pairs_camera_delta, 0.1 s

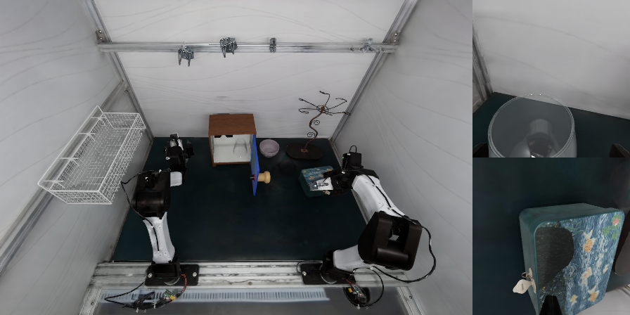R 411 125 883, -8 25 97, -15 -96 23, 0. L -301 -70 1005, -24 -65 72, 97 -19 16, 94. Camera 883, 1 -64 -77

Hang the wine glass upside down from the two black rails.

R: position x=+0 y=+0 z=+0 rotation rx=+0.1 ry=+0.0 rz=+0.0 | L: position x=-11 y=+4 z=+25 rotation rx=-2.1 ry=-0.1 rz=-0.7 grip=+1
